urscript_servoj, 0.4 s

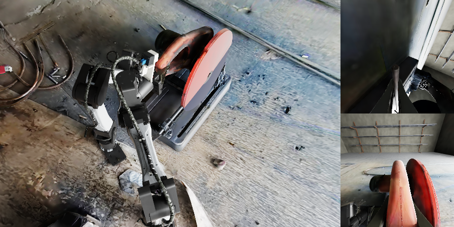R joints 73 85 82 0 54 2, 253 148 424, 94 33 -2, 33 -94 0, 32. L joints 38 88 37 8 24 -77, 341 389 77, 78 9 -62, 59 21 78, 10. Camera -89 -385 1169, 29 42 -86, 82 -57 0
servoj([1.2707, 1.4823, 1.4392, 0.0007, 0.9347, 0.0342]) # right
rq_move(167) # right
servoj([0.6622, 1.5373, 0.6527, 0.1331, 0.4251, -1.3499]) # left
rq_move(228) # left

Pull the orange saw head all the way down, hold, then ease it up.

servoj([1.3524, 1.4205, 1.0250, 0.5993, 1.0172, -0.1248]) # right
rq_move(255) # right
rq_move(255) # left
